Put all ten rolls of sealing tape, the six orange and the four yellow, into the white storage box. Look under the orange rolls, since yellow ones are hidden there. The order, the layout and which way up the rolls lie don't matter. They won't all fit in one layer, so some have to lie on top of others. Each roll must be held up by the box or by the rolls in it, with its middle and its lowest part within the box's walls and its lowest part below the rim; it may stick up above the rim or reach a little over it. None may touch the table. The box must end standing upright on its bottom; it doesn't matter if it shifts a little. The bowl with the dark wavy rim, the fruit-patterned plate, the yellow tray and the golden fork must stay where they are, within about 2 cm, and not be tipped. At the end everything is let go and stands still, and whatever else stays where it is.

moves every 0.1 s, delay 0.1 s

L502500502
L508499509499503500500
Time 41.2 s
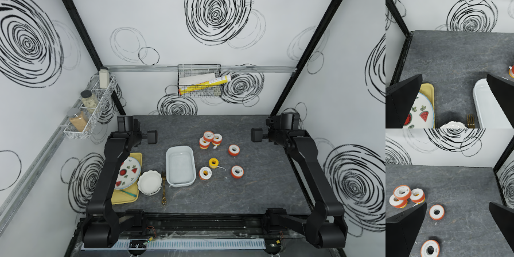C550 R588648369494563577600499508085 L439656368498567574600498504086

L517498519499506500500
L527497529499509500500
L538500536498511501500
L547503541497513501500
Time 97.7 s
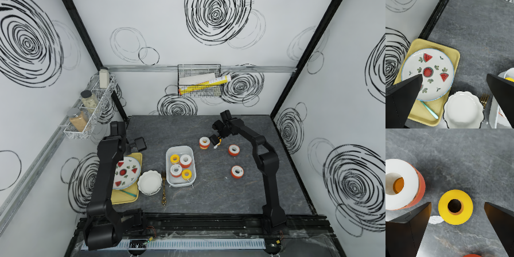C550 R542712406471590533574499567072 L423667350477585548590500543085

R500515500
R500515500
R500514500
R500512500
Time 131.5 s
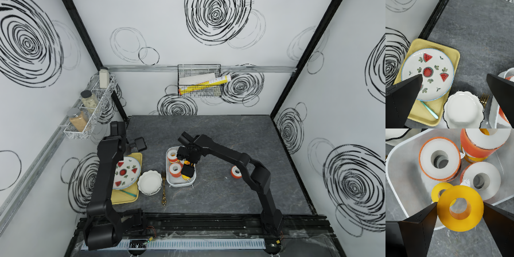C550 R495698343474596506521500598054 L423667350477585548590500543086

R499500495
hold
hold
hold
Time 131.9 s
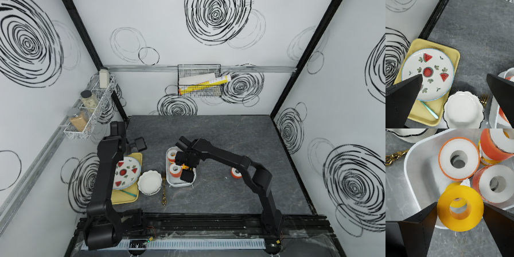C550 R495698342474596505521500598054 L423667350477585548590500543086

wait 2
R500505500
R500510499
R499513499
R499513500
R499513500
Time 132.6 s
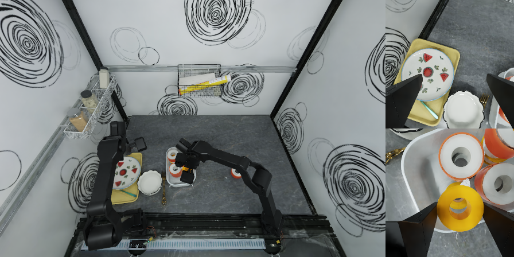C550 R494702342473596506520500598054 L423667350477585548590500543086

R499513500
R499512501
R500513500
R500513500
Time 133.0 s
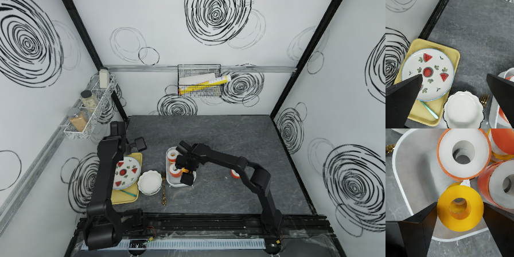C550 R494707342473596506520500598054 L423667350477585548590500543086

R500513500
R500510500
R500507500
R500504500500500500514
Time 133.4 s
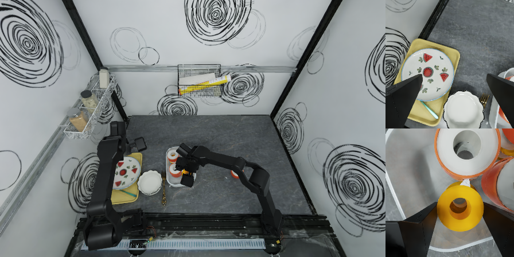C550 R494711342473596505520500598054 L423667350477585548590500543086

R500502500500500500514
R500501500500500500510
hold
hold
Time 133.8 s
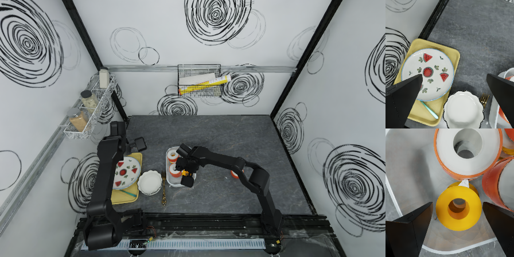C550 R494711342473596506520500598066 L423667350477585548590500543086

hold
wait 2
R500491500
R500484500
R520473502500501498500
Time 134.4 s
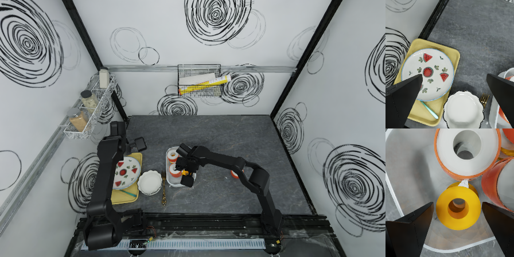C550 R494708342473596505520500598066 L423667350477585548590500543086

R540467503499502497500
R530479503
R509493501
hold
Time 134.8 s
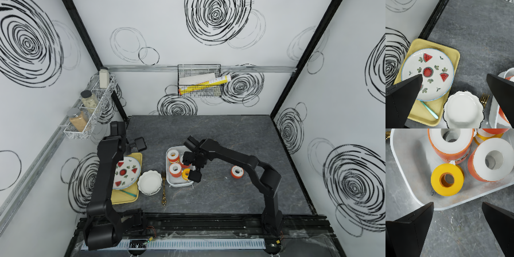C550 R504700343476597505522500598066 L423667350477585548590500543086

hold
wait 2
R508501503
R528505513501501498500
R555510524501503495500
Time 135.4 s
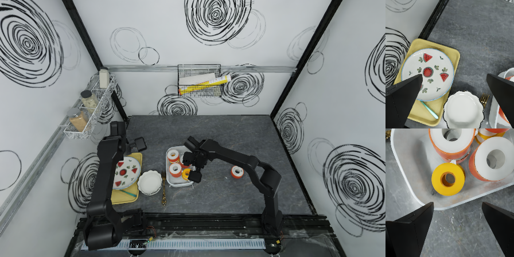C550 R508700344476597505522500597066 L423667350477585548590500543086

R578515527501503493500
R592518522499504493500
R596520510498503493500
R593520499498503493500
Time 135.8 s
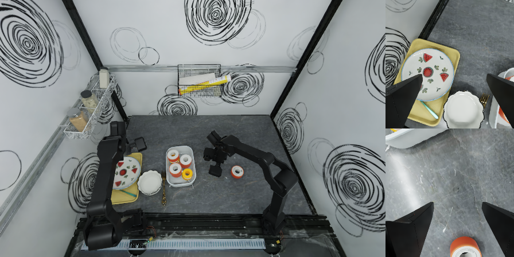C550 R542706354485599506528499596066 L423667350477585548590500543086

R580518490497503495500
R560514486497503497500
R536509489
R514503495
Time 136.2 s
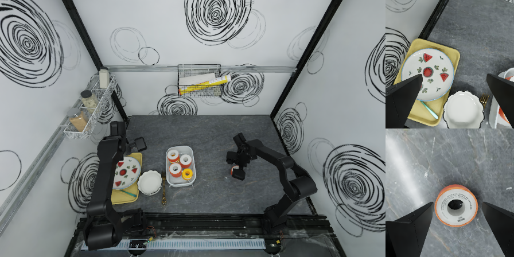C550 R568712349491600502531501595066 L423667350477585548590500543086

R502500499
hold
hold
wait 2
R500505500500500499520
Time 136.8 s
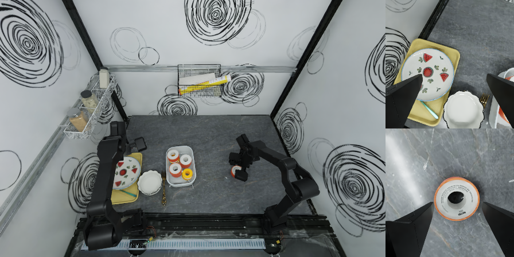C550 R568712349490599503530500595066 L423667350477585548590500543086

R499509500500500499520
R499512500500500500510
R500512500
R500513500
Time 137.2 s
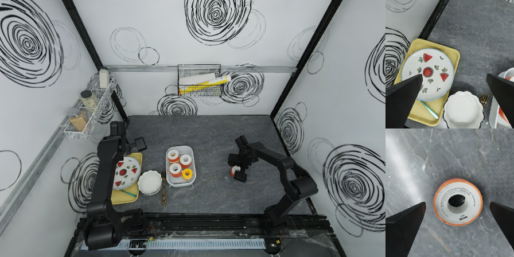C550 R568716349491600503531500595085 L423667350477585548590500543086

R500512500
R500507500500500500470
R500502500500500500470
R500501499500500499484
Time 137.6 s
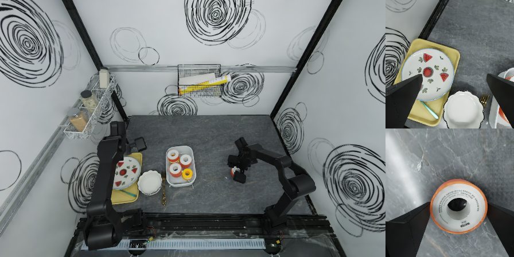C550 R568719349491600503531500595068 L423667350477585548590500543086

R500501500500500500489
R501501499500500500489
R501500500500500500489
R500492500
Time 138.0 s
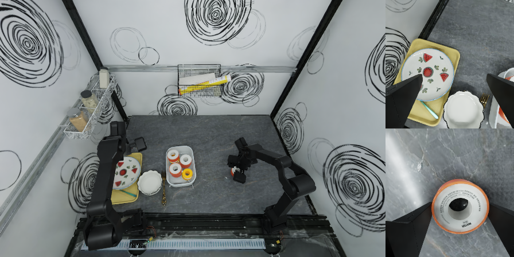C550 R568719349490599503531500595068 L423667350477585548590500543086

R500484499
R487466499
R474454497
R480468498
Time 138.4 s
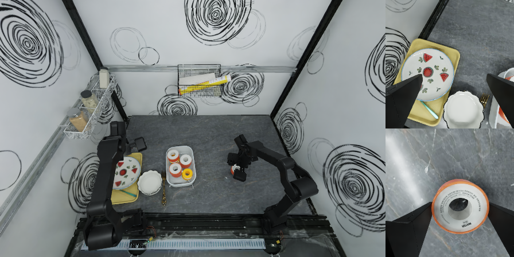C550 R563707349491600503530500595068 L423667350477585548590500543086

R494490499
hold
hold
hold
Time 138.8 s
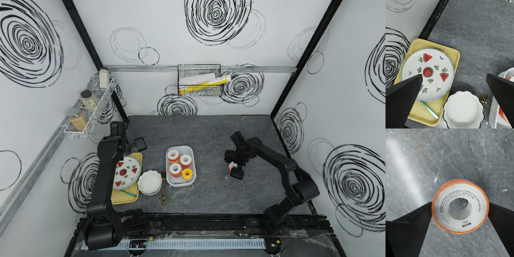C550 R561705348491600503531500595068 L423667350477585548590500543086

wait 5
R496498502500501501490
R483495507
R464491512501501501490
R446488513502502502490
R433487510502502502490
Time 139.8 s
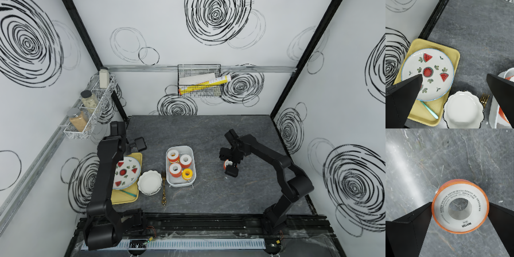C550 R549702352489599504532499595068 L423667350477585548590500543086

R423487504501502503490
R417488495501502504490
R417491486501503504490
R422493479500503504490
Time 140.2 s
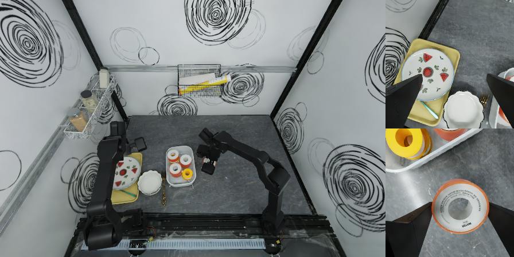C550 R516698350485599506535499594068 L423667350477585548590500543086

R434495476500502503490
R450497477500501502490
R470499485
R488500494
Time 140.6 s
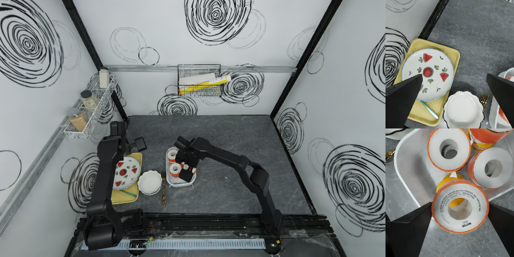C550 R495697341483598506537500593068 L423667350477585548590500543086

hold
hold
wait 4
R501506500
R502511499
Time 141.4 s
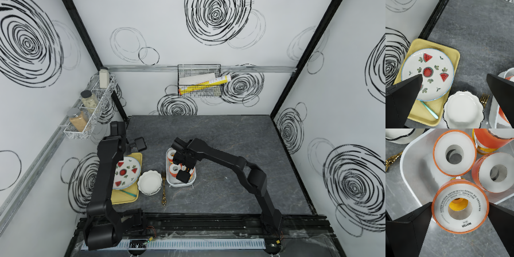C550 R495698341483598506537500593068 L423667350477585548590500543086

R502514500
R501514501
R500511500
R500507500
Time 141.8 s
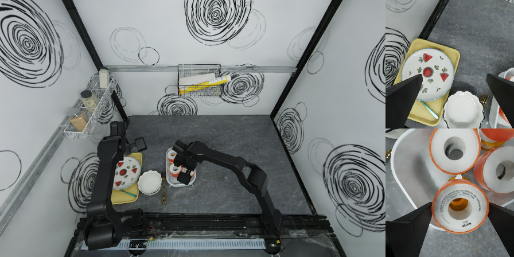C550 R496703341483598506537500593068 L423667350477585548590500543086

R500503500500500501514
R500501500499500501513
R500500501500500500510
hold
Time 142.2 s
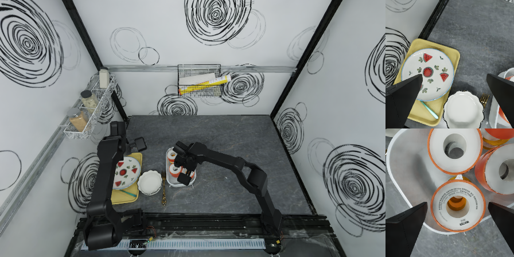C550 R496704341483598506537501593081 L423667350477585548590500543086

hold
hold
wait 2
R501495500
R501489500
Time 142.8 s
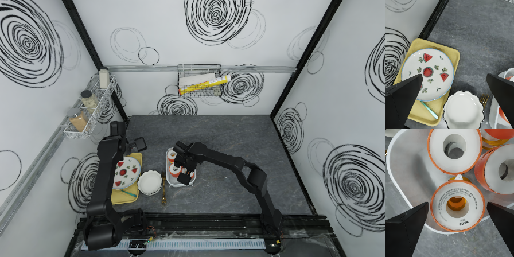C550 R496703341483598506537500593080 L423667350477585548590500543086

R500485499
R500485499
R515479490500500501506
R530474480500500500506
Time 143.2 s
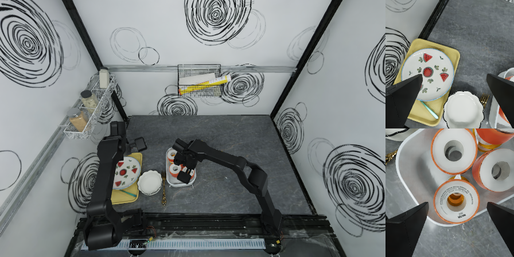C550 R498697340483598506537500593081 L423667350477585548590500543086

R536471476500500500505
R537472476
R522483486
R507495495
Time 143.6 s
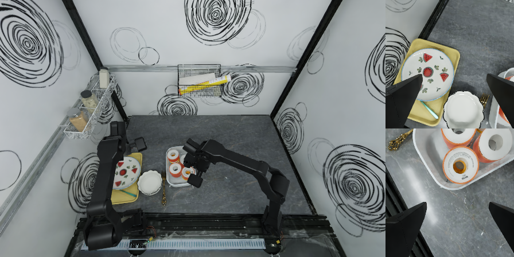C550 R511686331483598506537500593085 L423667350477585548590500543086

hold
hold
hold
hold
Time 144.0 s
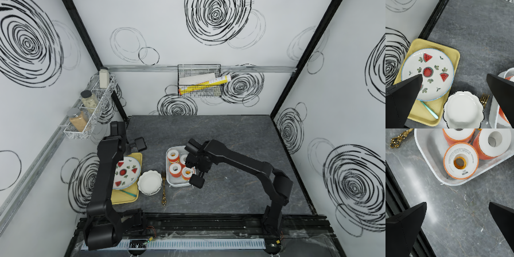C550 R511686332483598507537500593085 L423667350477585548590500543086

hold
hold
hold
hold
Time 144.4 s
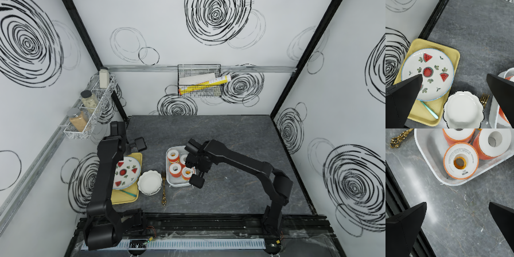C550 R510686332483598507537500593085 L423667350477585548590500543086

hold
hold
hold
hold
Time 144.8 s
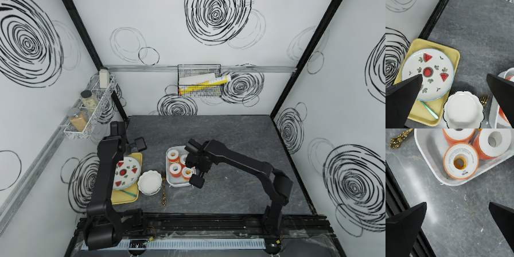C550 R510686332483598507537500593085 L423667350477585548590500543086

done
